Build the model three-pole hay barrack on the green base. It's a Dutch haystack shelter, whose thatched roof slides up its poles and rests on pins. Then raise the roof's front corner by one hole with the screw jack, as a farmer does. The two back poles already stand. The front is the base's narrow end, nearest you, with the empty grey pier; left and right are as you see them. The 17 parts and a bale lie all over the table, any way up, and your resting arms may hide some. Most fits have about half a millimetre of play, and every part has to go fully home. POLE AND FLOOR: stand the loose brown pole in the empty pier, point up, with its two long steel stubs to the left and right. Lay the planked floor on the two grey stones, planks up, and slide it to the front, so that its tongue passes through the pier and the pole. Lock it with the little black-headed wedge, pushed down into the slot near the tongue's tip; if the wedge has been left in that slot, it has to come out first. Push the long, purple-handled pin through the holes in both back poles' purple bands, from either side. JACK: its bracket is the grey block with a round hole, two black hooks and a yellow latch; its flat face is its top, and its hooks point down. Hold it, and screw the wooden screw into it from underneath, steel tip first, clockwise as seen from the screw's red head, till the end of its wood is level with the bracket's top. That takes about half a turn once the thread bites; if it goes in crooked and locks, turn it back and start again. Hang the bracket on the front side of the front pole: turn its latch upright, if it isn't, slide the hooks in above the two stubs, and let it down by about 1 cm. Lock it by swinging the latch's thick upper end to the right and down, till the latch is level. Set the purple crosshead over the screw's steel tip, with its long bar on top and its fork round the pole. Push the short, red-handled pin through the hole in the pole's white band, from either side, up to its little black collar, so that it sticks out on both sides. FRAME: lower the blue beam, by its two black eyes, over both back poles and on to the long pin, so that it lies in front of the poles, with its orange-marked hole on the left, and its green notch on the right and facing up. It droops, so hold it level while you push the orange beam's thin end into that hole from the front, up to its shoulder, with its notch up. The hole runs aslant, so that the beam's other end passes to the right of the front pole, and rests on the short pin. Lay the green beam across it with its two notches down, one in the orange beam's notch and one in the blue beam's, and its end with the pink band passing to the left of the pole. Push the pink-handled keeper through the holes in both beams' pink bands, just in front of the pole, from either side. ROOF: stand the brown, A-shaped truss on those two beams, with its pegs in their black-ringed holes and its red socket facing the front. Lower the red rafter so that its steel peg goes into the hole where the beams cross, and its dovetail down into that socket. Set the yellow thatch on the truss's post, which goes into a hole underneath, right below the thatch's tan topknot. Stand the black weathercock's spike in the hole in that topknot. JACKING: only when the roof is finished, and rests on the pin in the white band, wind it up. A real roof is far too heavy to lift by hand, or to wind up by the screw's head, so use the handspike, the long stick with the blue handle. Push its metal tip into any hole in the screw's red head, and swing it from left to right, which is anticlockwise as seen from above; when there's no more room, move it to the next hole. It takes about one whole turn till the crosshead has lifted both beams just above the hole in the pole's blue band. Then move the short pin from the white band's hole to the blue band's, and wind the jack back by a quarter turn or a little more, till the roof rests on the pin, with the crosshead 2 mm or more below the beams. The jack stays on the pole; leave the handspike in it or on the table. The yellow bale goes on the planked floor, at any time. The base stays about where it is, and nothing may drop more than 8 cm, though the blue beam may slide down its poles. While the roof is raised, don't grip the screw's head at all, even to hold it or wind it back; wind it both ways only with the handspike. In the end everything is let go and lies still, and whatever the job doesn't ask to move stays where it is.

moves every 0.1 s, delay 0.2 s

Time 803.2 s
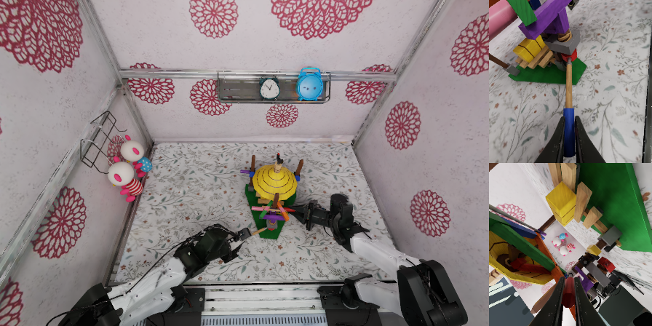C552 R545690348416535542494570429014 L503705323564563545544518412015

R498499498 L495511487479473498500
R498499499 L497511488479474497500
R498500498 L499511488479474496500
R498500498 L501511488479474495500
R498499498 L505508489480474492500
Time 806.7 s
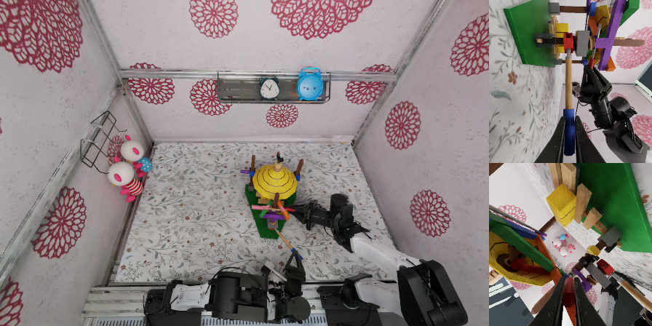C552 R545691349417535543493570429014 L551706310520499598498400500015

R498499498 L503504501
L502504501
L502504501
L502504500
L502503500
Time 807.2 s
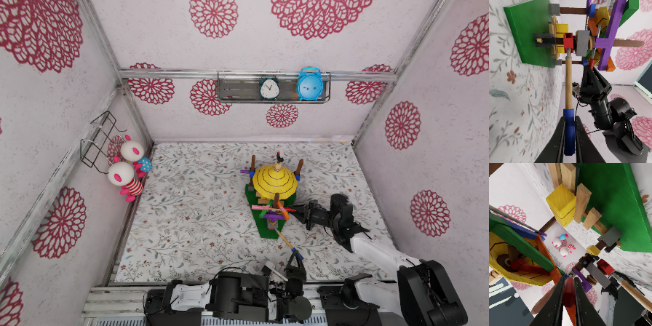C552 R545691349417535543493570429014 L551706311519499598498400500015

L502503500
L502503500
L502502500
L502502500
L502502500
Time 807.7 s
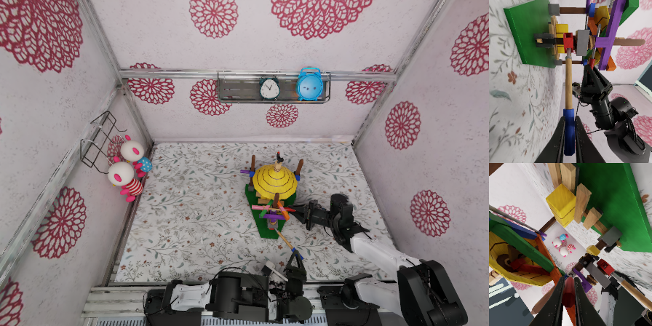C552 R545691349417535543493570429014 L551706311519499598499400500015

L502502500
L502501500
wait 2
R500500498500498500500
R500501497
R501501496
R502501495500497500500
R504501495500497500500
R505501495500497500500
R507502496
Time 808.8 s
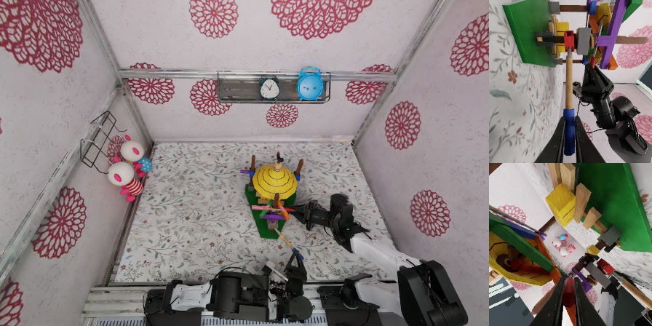C552 R545691348417535543493570429014 L551707311520500598500400500015

R509502496
R510501497
R511500499499500500500 L498501500
R509501499 L497501500
R507501499 L497500500
